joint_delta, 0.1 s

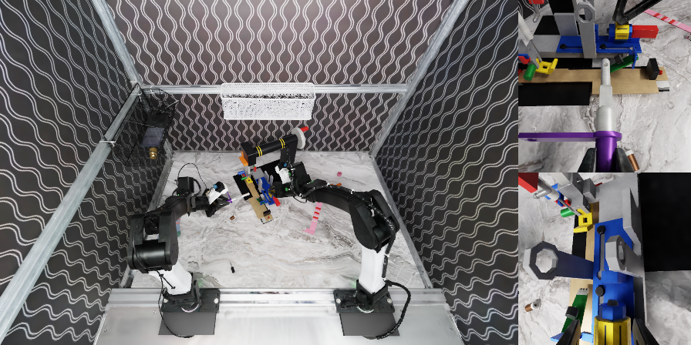R joints 30 114 76 -8 -18 20, 424 -2 94, 42 59 -69, 40 -80 -44, 41. L joints 6 95 49 -16 54 57, 354 209 106, 38 -76 -53, -90 -43 -2, 16. Camera -125 62 900, 63 0 -78, 0 -100 0

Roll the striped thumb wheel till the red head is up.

R502521491512490507499 L500500500500500500484
